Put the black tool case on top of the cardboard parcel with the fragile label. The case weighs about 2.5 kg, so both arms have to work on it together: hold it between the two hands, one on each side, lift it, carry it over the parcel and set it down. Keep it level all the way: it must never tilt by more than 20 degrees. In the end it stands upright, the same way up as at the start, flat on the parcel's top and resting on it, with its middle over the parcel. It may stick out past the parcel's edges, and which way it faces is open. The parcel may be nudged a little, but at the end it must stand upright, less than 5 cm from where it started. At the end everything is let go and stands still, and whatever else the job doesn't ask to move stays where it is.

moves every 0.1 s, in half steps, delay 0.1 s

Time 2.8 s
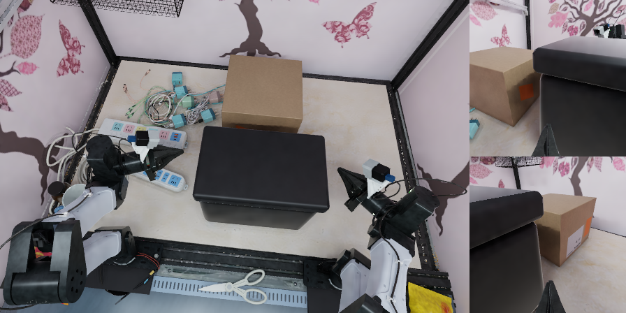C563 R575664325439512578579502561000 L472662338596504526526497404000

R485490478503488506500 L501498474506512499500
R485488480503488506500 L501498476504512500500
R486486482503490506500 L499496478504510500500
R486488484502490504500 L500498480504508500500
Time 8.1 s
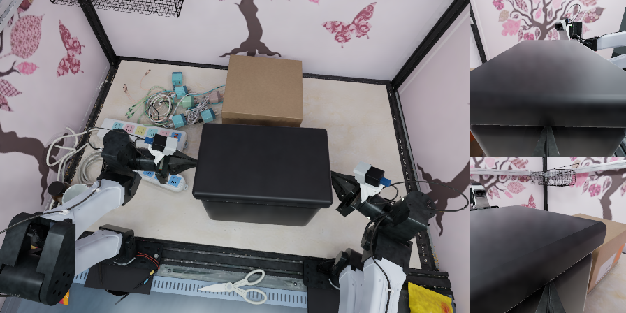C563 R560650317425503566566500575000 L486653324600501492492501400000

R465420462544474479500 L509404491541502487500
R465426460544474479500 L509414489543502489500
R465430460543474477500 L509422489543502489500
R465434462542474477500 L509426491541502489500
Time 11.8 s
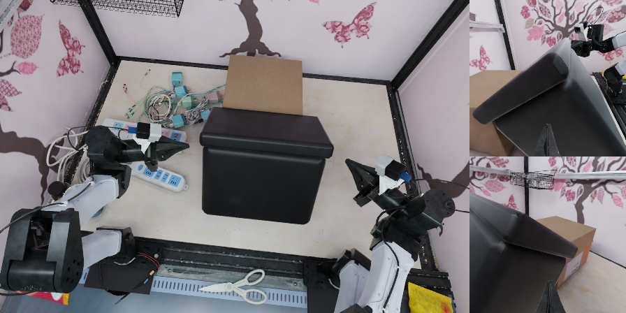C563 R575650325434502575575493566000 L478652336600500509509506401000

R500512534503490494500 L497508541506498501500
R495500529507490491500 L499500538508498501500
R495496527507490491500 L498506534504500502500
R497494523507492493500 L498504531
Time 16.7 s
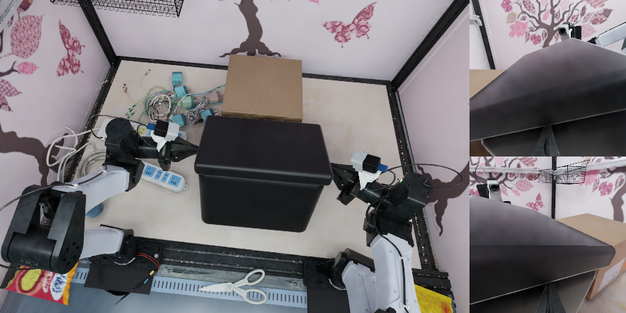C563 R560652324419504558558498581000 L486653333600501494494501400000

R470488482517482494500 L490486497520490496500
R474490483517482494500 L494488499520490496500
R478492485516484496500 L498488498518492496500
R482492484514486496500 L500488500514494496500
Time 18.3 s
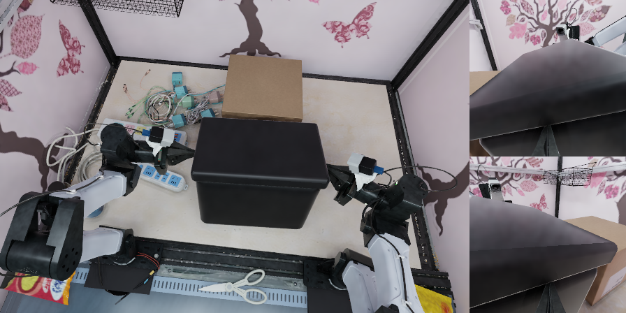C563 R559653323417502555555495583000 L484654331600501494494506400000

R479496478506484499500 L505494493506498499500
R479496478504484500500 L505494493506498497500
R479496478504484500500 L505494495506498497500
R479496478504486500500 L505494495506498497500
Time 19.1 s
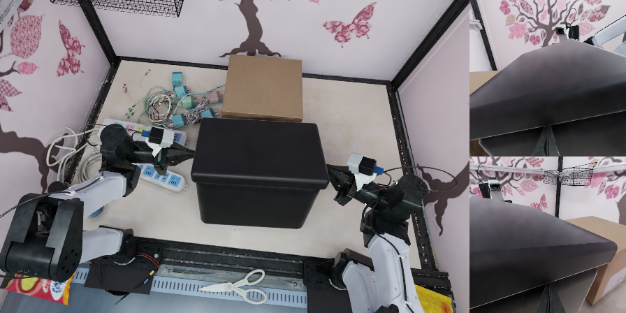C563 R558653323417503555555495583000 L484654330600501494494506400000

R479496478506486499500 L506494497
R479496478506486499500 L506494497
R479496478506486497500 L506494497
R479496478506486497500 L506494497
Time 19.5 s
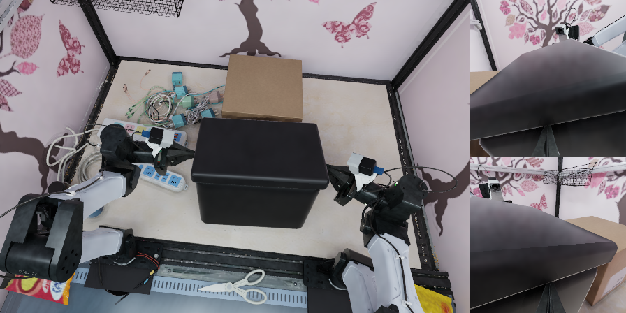C563 R558653323417502555555495583000 L484654330600501494494507400000

R479500476502486500500 L503498496502496500500
R479504474498484500500 L503504496498492502500
R476504465494486501500 L498504486498490502500
R474506455492488501500 L495504476498488502500
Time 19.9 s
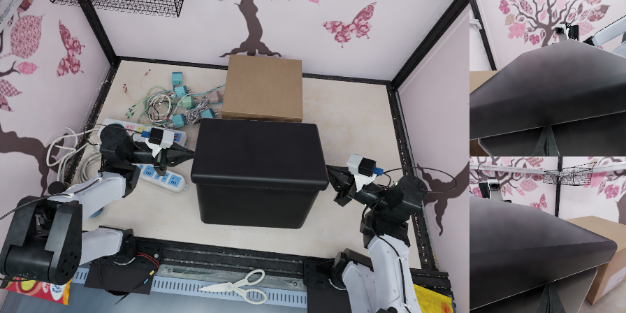C563 R558653322417503556555495583000 L484654329600501495495505400000

R471506445492488503500 L492504467498488504500
R473504443494490503500 L489502463500488504500
R473500443500488500500 L489500463502490504500
R473496443504488500500 L491498463506492501500
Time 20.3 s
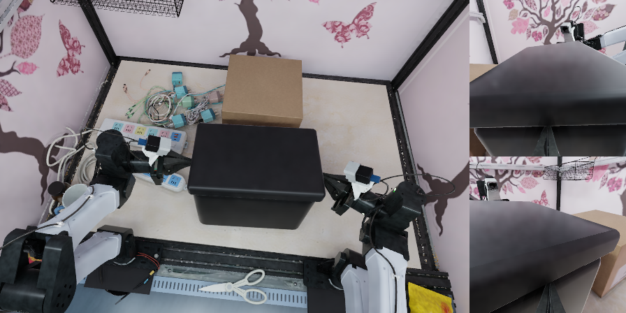C563 R556655317418505557557500582000 L482655325600503500500501400000

R479490456508488497500 L494492470510496501500
R482484464512488497500 L497488476514500500500
R484486472512486497500 L500490480512504501500
R485488478510486499500 L502494480510508501500
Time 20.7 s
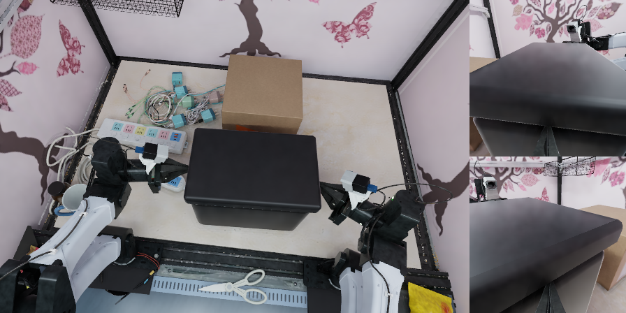C563 R555657312418507557558502582000 L481657322600505504504498400000

R490492483506490499500 L502500484508508501500
R493500489504492500500 L502506486502506502500
R504506498504500498500 L495512491500502502500
R513510505502504498500 L487518494498496502500
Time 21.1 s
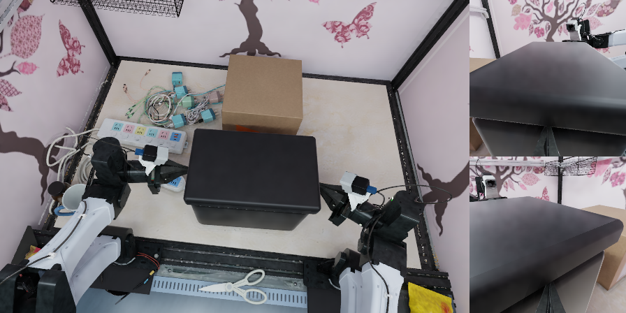C563 R555657312418507557558500582000 L481657321600505504504501400000

R517512506500508498500 L485518494
R520514512498510500500 L483518496496494500500
R520512512498510500500 L485518494496494500500
R520512514496510500500 L485518492496494500500
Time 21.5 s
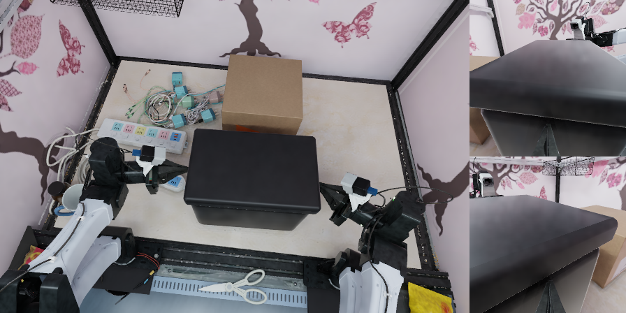C563 R556657313420507560560498580000 L478657322599506508508501400000

R522514515496510500500 L485520492496494500500
R520514514496508500500 L487522492494496501500
R520512512496508500500 L489524493494498499500
R517508510498508502500 L489522493494498499500
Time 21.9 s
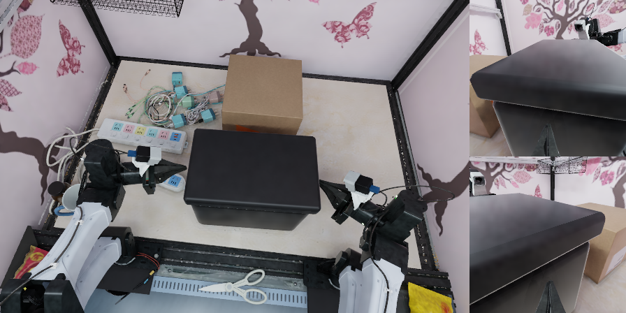C563 R558659314422508562562500578000 L476658323599506513513502401000

R513506506498506502500 L493520491
R508504503 L497514490
R504506502 L501514488
R504506502 L501514488
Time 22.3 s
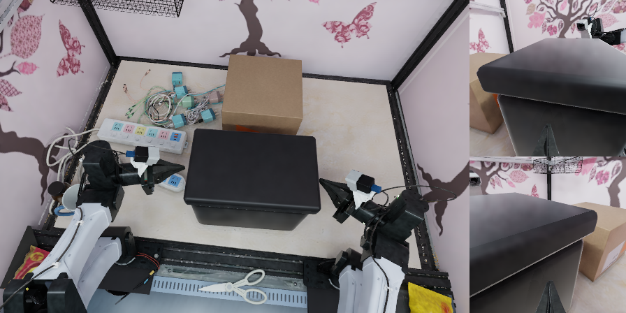C563 R560659315424508564564499577000 L475658324599506515515502401000

R504506502 L501514488
R504506502 L501514488
R504506502 L501512490
R502508500 L499504492
R500508500 L500502496
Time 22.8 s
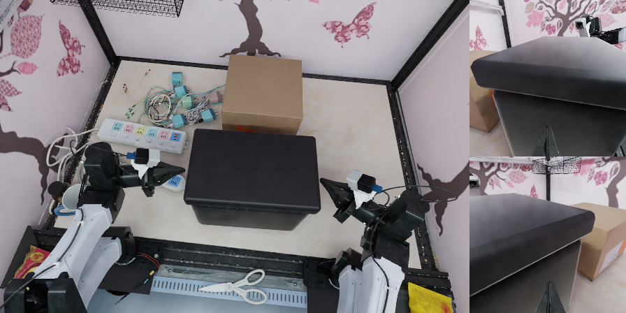C563 R560659315424508565565499576000 L475660323599506513513500401000

R500508500
hold
hold
hold
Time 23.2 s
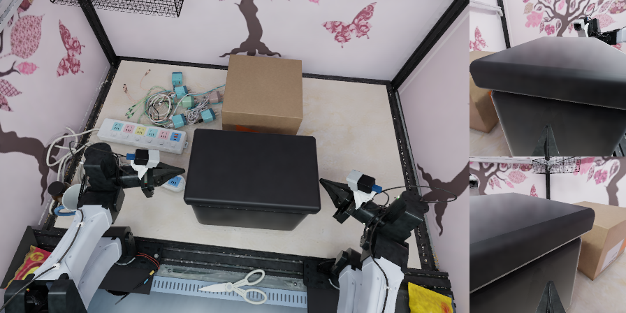C563 R560659315424508565565501576000 L475660322599506513513500401000

R490498503500494498500 L510500503502504502500
R483496508502488496500 L523498503502510502500
R473492507502482496500 L533496504502516502500
R466484506503480496500 L537490506504518502500
R472470503509484493500 L529474511510512501500
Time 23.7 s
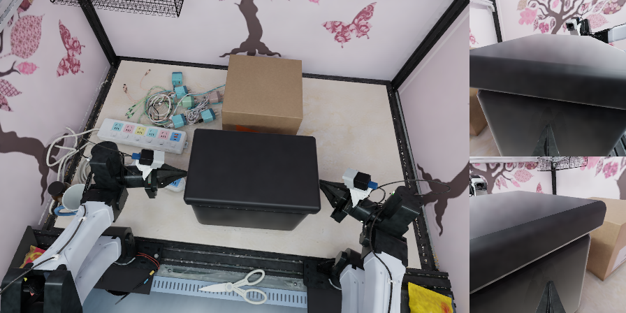C563 R557661316419509558559506581000 L478662321600506506506495400000

R478462503511488495500 L523464509514508500500
R486456502513492494500 L515456508518504500500
R483448496517488494500 L515450506520504498500
R478440489522484495500 L515444504524506497500
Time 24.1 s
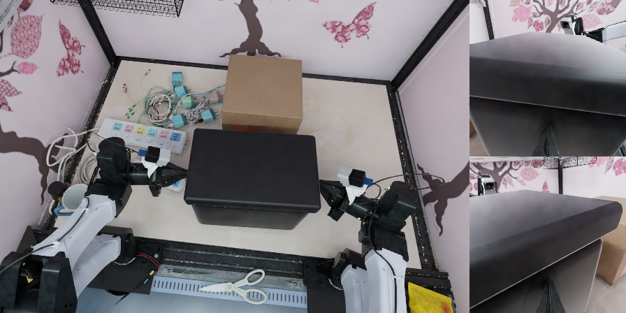C563 R555661316417510555556507583000 L480662321600507502502493400000

R476434483526480495500 L516436500530508496500
R473428477530478494500 L516432498532508494500
R468424472532474494500 L516426496535510494500
R468426470534474496500 L515426494537512493500
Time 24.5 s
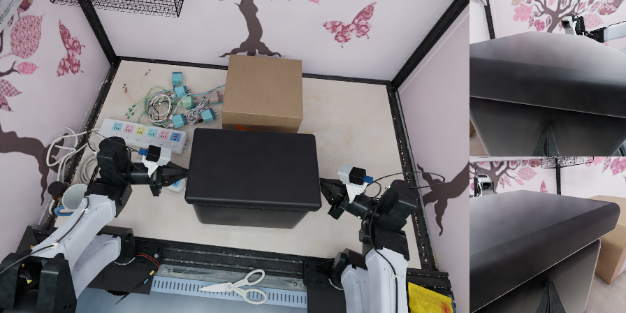C563 R556660317418511556557507582000 L480662321600507503503492400000

R466426468534472496500 L515426492539512493500
R466430466534470496500 L515428492537512493500
R466438466530470494500 L515430492537512493500
R465442464528470495500 L515432492535514494500
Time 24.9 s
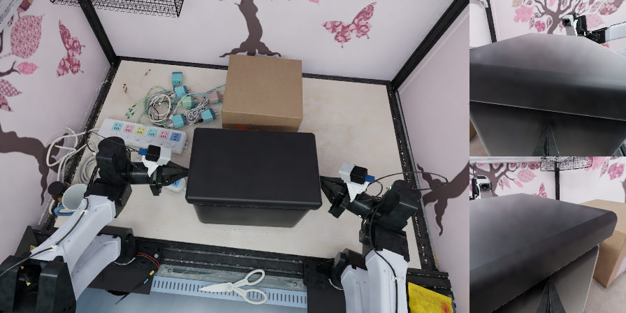C563 R556658317419510557558504581000 L480661322600507503504494400000

R467444464526470497500 L515434492534514494500
R468444466526470497500 L515434492534514494500
R468444466526470497500 L515434492534514494500
R468444466526470497500 L515434492534514494500
R467444464526470497500 L515434492534514494500
R471442475528474495500 L514432496535512492500
R474440483530476494500 L512430501535510492500
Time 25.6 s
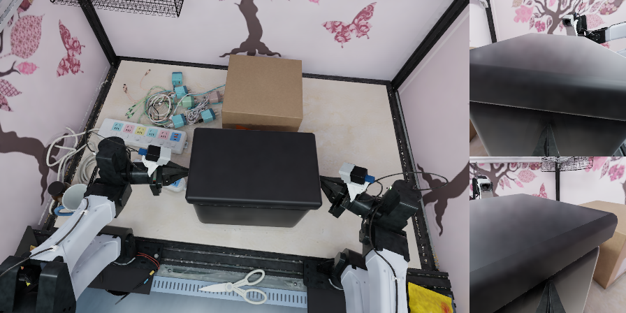C563 R556658317419510557558504582000 L480661322600507503504494400000

R476440489530476494500 L510430503537510491500
R481446490528480495500 L508440503533508492500
R485452492522486495500 L508448503530506494500
R485456490520488496500 L506454503526504495500
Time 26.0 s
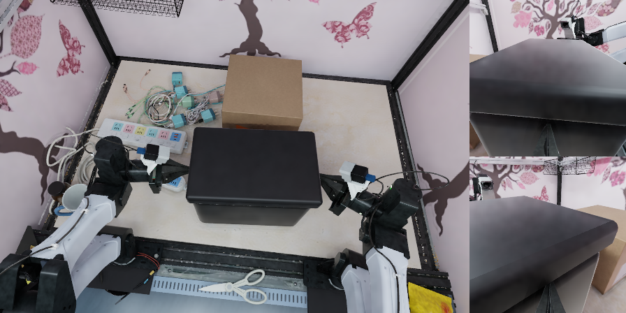C563 R555657318418508556556501583000 L481658322600505502502500400000

R487456490522490495500 L505466505516502496500
R487456492522490495500 L505470505514502496500
R485454490526488495500 L504468503516502496500
R484452486528486495500 L504466503520502496500
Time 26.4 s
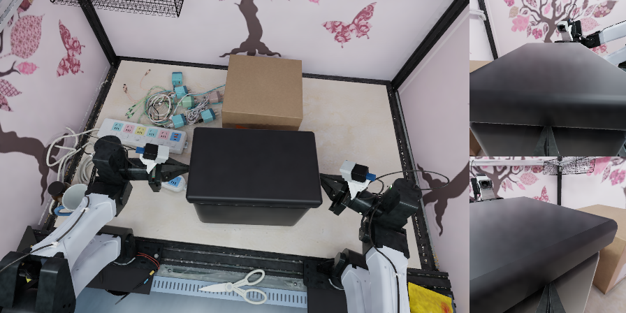C563 R555657318418508556556503583000 L481657322600504501501502400000

R482450484529484492500 L504466503522502495500
R480450482529484492500 L506466503522502495500
R480450482529484492500 L504466503522502495500
R480450482529484492500 L504466503522500495500
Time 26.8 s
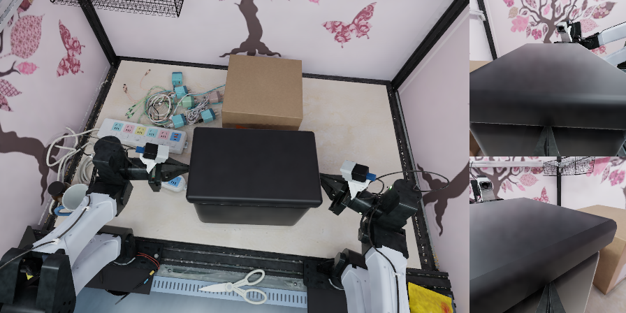C563 R555657319418507556556503583000 L481657322600503500500501400000

R482452482529484492500 L504466503522500495500
R482454482527484493500 L504466503522500497500
R482454482527484491500 L504466503522500497500
R482454482527484491500 L504468503522500497500
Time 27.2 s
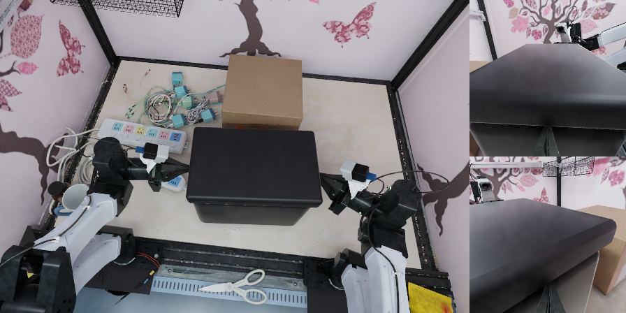C563 R555657319417506556556503583000 L481657322600503500500501400000

R482454482527484491500 L504468503522500497500
R482454482527484491500 L504468503522500497500
R479448478529482490500 L506462501524502497500
R477442477533480490500 L506458499528502497500
R475438473537478489500 L506454499530504494500
R472432469539476489500 L508448497534504494500
R470428467543474487500 L508444497537504493500
R469424463547472486500 L507442493539506493500
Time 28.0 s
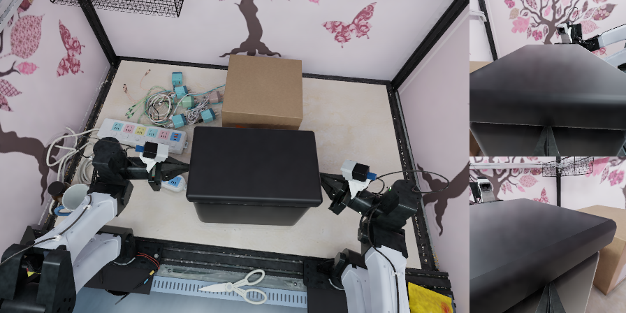C563 R556656319418506556557505582000 L481656323600502501501501400000

R467420460550472484500 L507442491541506493500
R467416458554470483500 L509440491543506493500
R467414458552470484500 L507438491541506493500
R466410456552470484500 L507434491537506493500
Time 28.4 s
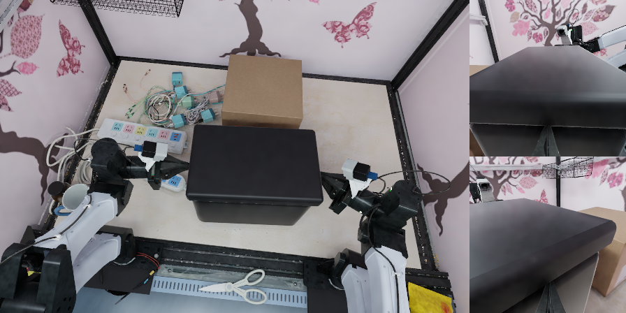C563 R556655319418505557557503582000 L481654323600501501501503400000

R467416458550472484500 L507438493535504494500
R469418457548472484500 L507440493535504494500
R469420457548472484500 L507440493535504494500
R467424458548472482500 L507442493536504496500
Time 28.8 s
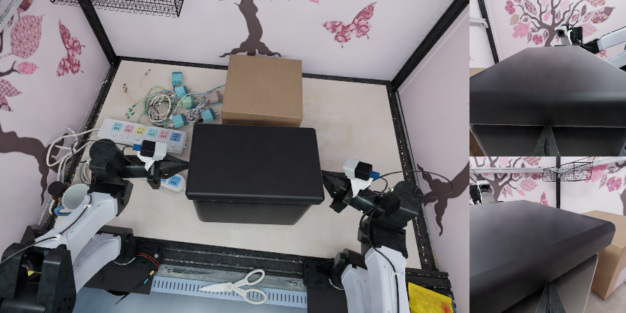C563 R556653319418504557557502582000 L481653323600501501501504400000

R467426458548472482500 L507446493536504496500
R469428457546472482500 L507446493536504496500
R467428458546472482500 L507446493536504496500
R467428458546472482500 L507446493536504496500
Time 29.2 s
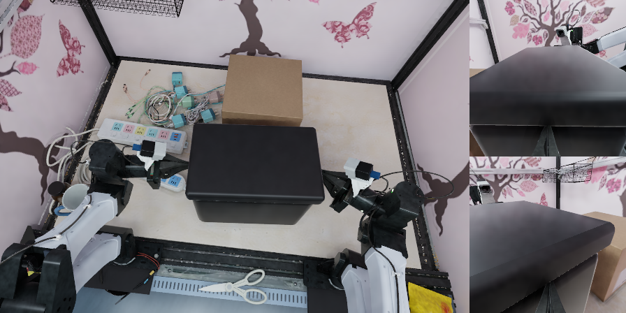C563 R556653319418503557557502582000 L481652322600500501501504400000

R469428457546472482500 L507446493536504496500
R467428458546472482500 L507446493536504496500
R469424457548472484500 L507442495534504494500
R468418455549472486500 L507436495531502492500
R469404457547472486500 L507420495529502490500
R469392457543472487500 L508406497525500491500
R468364455543472487500 L506374497525500491500
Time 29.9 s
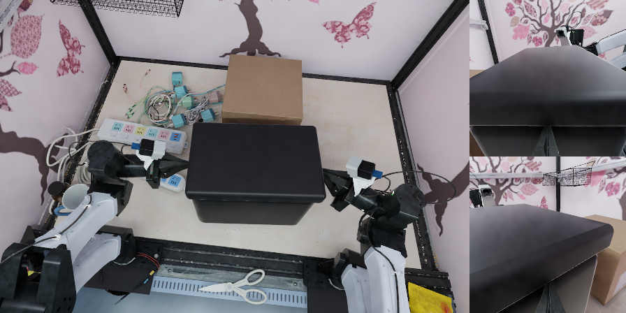C563 R556651319418501557557503582000 L481651322600500501501502400000

R468368455544474485500 L506380497527500493500
R468340453548474484500 L505358495529498490500
R468362452550474482500 L505388495527496493500
R468344450550476482500 L503372496525494491500
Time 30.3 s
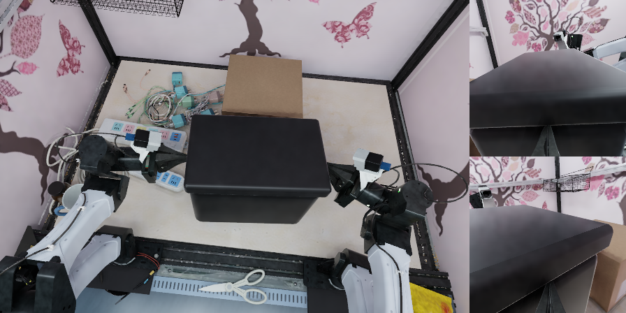C563 R556642320417498556556507583000 L481639322600498499499504400000

R468366450550476480500 L503394496523494491500
R467342448550478480500 L503368496523494489500
R467364448550480480500 L504388498523494491500
R468342453550480480500 L504364502523492489500
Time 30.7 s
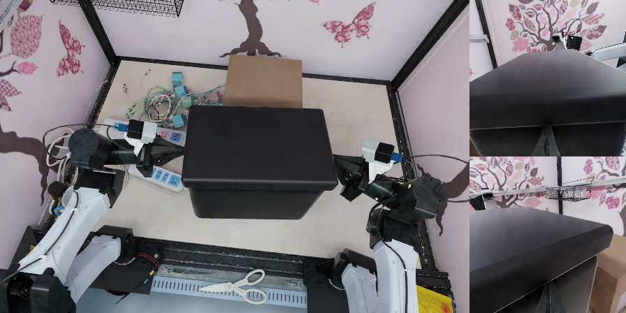C563 R556633321416497554554506584000 L481631322600497499499504400000

R468366453548482480500 L504388502523492489500
R471344457548482480500 L505366505523490489500
R470368453548484482500 L505388505523490489500
R470346469548484482500 L507366521523490487500
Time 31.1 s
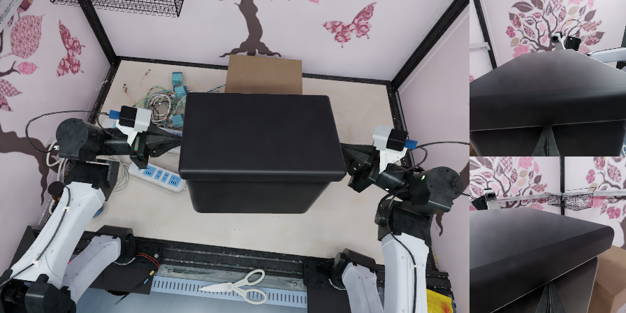C563 R556623322415496552552504586000 L481621322600497498498506400000

R472326483550484484500 L508350533525488487500
R471342479550486484500 L506366532523488487500
R473338491555488485500 L509362541526486485500
R474340501555488487500 L510366553526486483500
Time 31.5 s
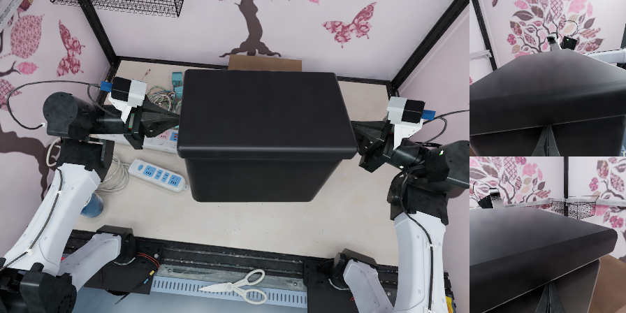C563 R557611327412495547547504588000 L482608326600497496496508400000

R473358497551488488500 L510384549522484483500
R472366503553492490500 L511394557524484483500
R472374501555494489500 L511402555526482483500
R472378501555494489500 L511404555528482482500
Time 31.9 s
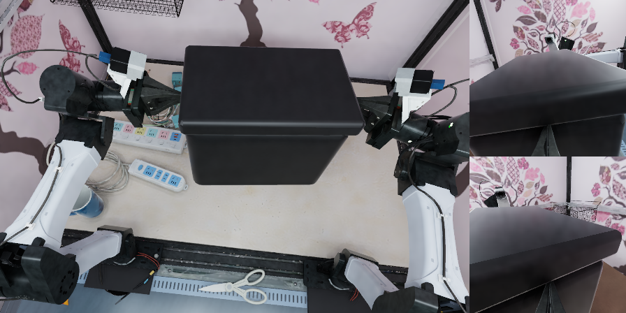C563 R558603337409495542542503591000 L483600336600497495495508400000

R471384514555494491500 L514410565528482482500
R472390519553496492500 L514418569528482482500
R471392508553498492500 L513418559528482482500
R471390514554498493500 L516418563530482482500
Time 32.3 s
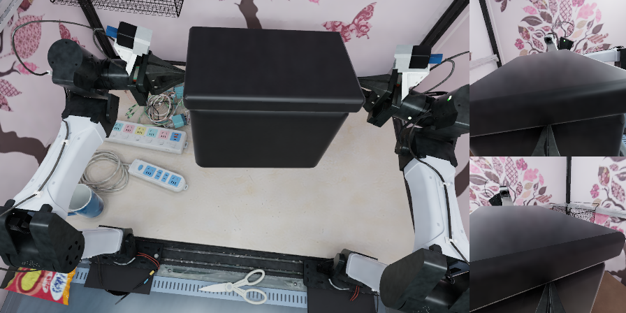C563 R560602347408496539539503592000 L485599346600497494495507400000

R472388519554500493500 L516416565530482482500
R471384512554500493500 L514412553532482482500
R470384518554500493500 L515412557532482484500
R471384524554502493500 L517412560533482486500
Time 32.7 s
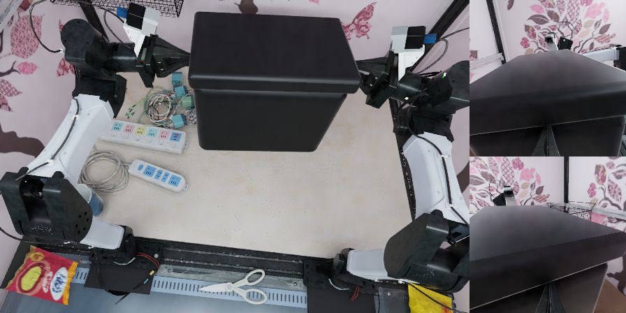C563 R561602357407496537537504593000 L486599357600498494495506400000

R469382512554502493500 L516408548533482486500
R470384520552502494500 L517412554531482486500
R469386526548502494500 L517416558529482488500
R469384530547502492500 L520414562529484488500
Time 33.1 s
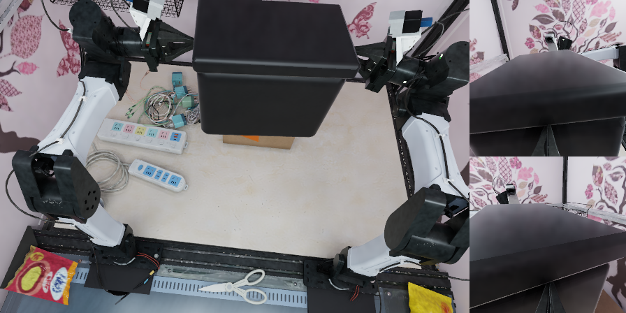C563 R562601367406496535535501594000 L487598368600498494494508400000

R469386528547504492500 L519418556531484490500
R467396508547504492500 L516428536533484492500
R465402494549504490500 L515432520533486492500
R463414478547502490500 L512442503534488494500
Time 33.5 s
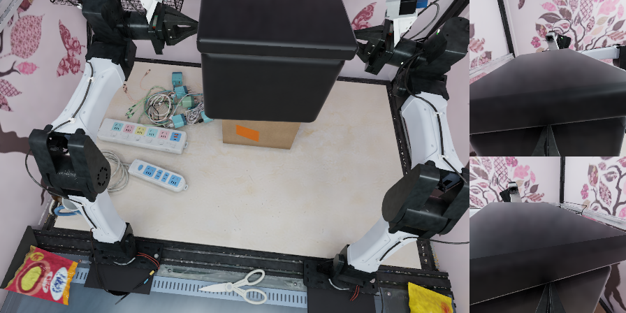C563 R564602378406498533533500594000 L489599379600499495495509401000

R462422470549502488500 L511450493535488494500
R461426462547502488500 L510454485534490496500
R461430460547500488500 L510458483534492496500
R459428459543500489500 L510456479532492496500
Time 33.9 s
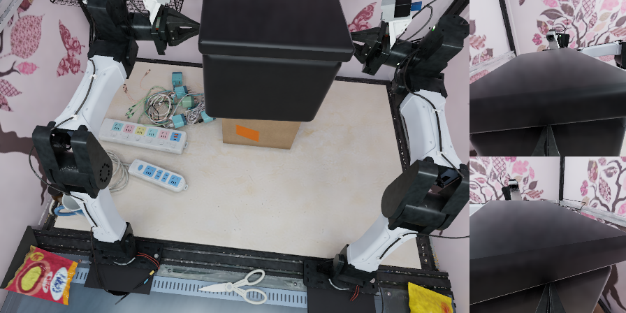C563 R564605379406499533533498594000 L489602381600500495495510401000

R458424457543500489500 L509452477530492496500
R459438465533500492500 L510470485522492497500
R462452470528500495500 L513484492514492498500
R463468476520500496500 L514500498508492499500
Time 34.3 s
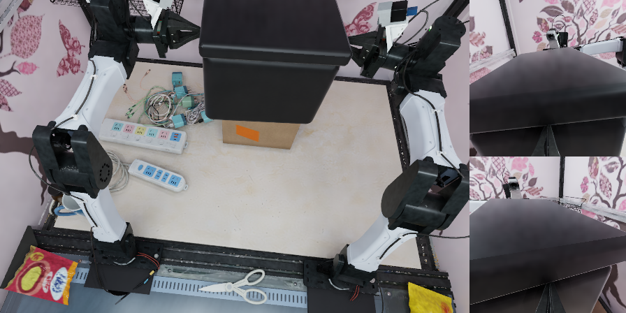C563 R564608380406500533533499594000 L489604382600501495495509401000

R464474482516500496500 L515508504502492500500
R466472482514502496500 L516504502502492500500
R470486487508504497500 L517512504498492500500
R475498495502506500500 L519516506498492500500
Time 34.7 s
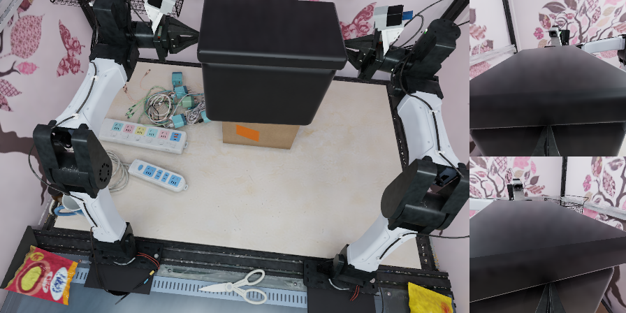C563 R563610379405500532532496595000 L488609383600501496496506400000

R478506499498506500500 L519520508496492502500
R480512502494508501500 L521524510494492503500
R485518506492508501500 L521526510492492503500
R487524510490508503500 L519528510490492501500
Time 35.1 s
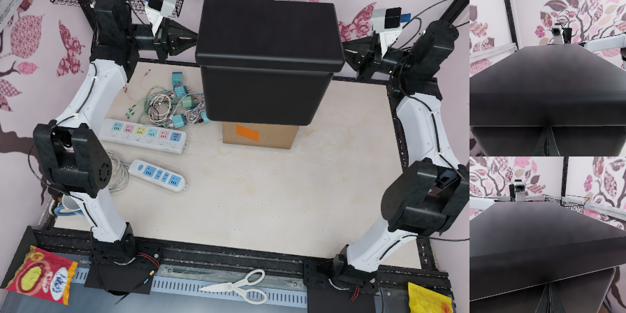C563 R562610379405500532532495595000 L488610383600502497497506400000

R489528511486508504500 L518534512488490501500
R489534511484508504500 L518540514484490502500
R492538515480508504500 L518544516482490502500
R492542515478508505500 L516548516478490503500
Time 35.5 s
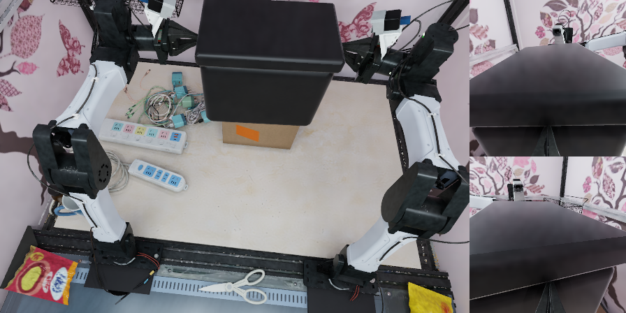C563 R562610378406500533533493594000 L488610383600501498497509400000

R492538515480508504500 L516548516478490503500
R492536515480506504500 L516548516476492503500
R492534515480506504500 L518548516474492503500
R490532513482506504500 L518548516474492503500
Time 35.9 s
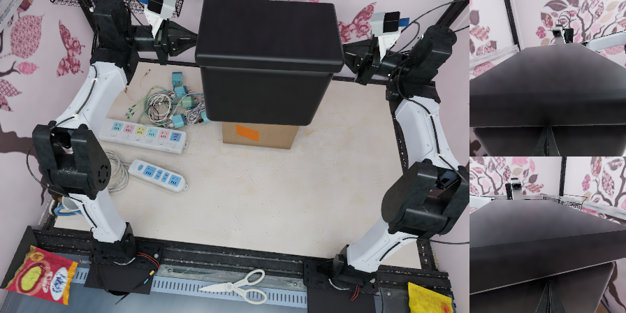C563 R562611378406500534534494594000 L488610383600501498498511401000

R492532513482506504500 L516548516474492503500
R492532513482506504500 L518548516474492503500
R492530513482506504500 L518548516474492503500
R490530513482506504500 L516548516474492503500
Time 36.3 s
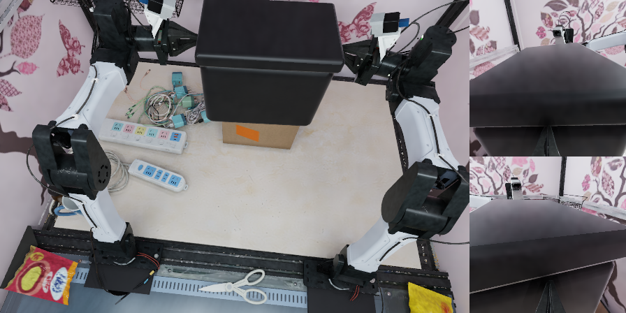C563 R562612378406500534534494594000 L488610383600501499498511401000

R490530513482506504500 L516548516474492503500
R490530513482506504500 L518548516474492503500
R492528513482506504500 L518548516474492503500
R492528513482504504500 L516548516474492503500
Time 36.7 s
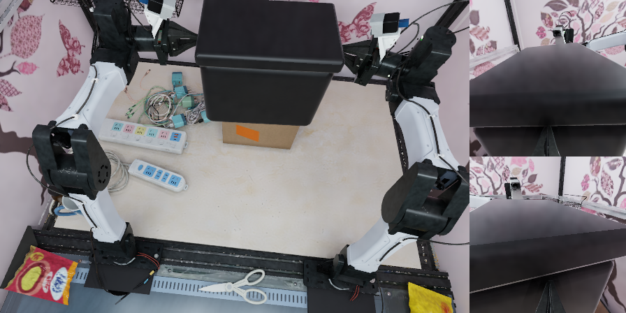C563 R562612379406500535534494594000 L488610383600501499498511401000

R490528513482504504500 L516548516474492503500
R512526515482512504500 L498546520474486503500
R528524517480518504500 L483544524474482503500
R536522518482522504500 L473542525474480503500
R546504515490522503500 L464536522474480503500
R546492511496522500500 L464524516478482503500
